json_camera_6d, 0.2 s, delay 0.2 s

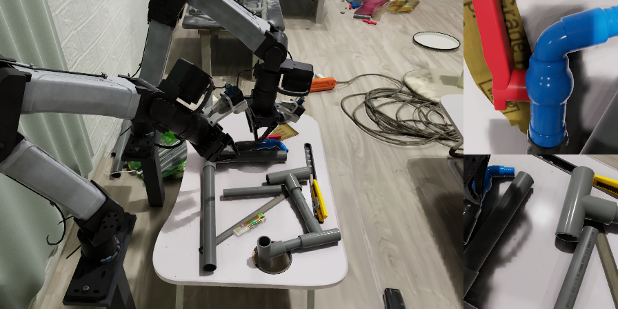R -9 -16 840, 61 34 72, 49 55 -67, 57. L 65 -54 1015, -13 77 63, 24 64 -73, 46. Camera 653, 0 -77 -64
{"right": {"position": [-0.009, -0.016, 0.840], "rotation": [0.627, -0.760, -0.168, 0.490, 0.553, -0.673], "gripper": 0.057}, "left": {"position": [0.065, -0.054, 1.015], "rotation": [0.962, -0.050, 0.267, 0.236, 0.640, -0.731], "gripper": 0.046}}

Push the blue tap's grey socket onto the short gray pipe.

{"right": {"position": [-0.009, -0.016, 0.841], "rotation": [0.627, -0.761, -0.169, 0.490, 0.553, -0.674], "gripper": 0.058}, "left": {"position": [0.056, -0.037, 1.025], "rotation": [0.954, 0.014, 0.300, 0.226, 0.625, -0.747], "gripper": 0.045}}
